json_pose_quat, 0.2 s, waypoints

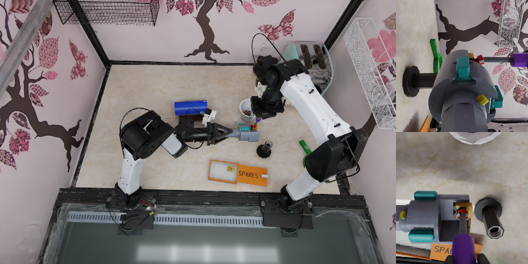R 283 -188 209, 4 3 -100, 8 -100 -2, 18. L 259 -78 115, 9 -100 -3, -4 -4 100, 34. Camera -130 20 875, 46 3 -89, 3 -100 -2
{"right": {"position": [0.283, -0.188, 0.209], "rotation": [0.013, -0.999, -0.040, -0.022], "gripper": 0.018}, "left": {"position": [0.259, -0.078, 0.115], "rotation": [0.693, 0.719, 0.016, 0.047], "gripper": 0.034}}

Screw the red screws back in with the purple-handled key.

{"right": {"position": [0.286, -0.188, 0.220], "rotation": [0.014, -0.999, -0.037, -0.026], "gripper": 0.000}, "left": {"position": [0.260, -0.078, 0.115], "rotation": [0.694, 0.718, 0.017, 0.050], "gripper": 0.000}}
